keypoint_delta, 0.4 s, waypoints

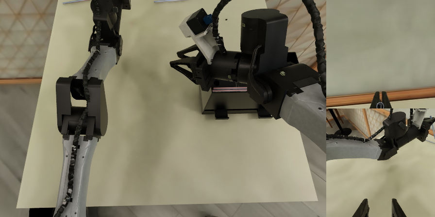R 44 432 297, -79 45 41, 50 10 86, 30. L -135 504 649, 6 -19 98, 100 0 -6, 5. Camera 654, 2 92 38, 100 -2 0

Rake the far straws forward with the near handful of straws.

R500500500498500496502500504 L499504495496512503505512502
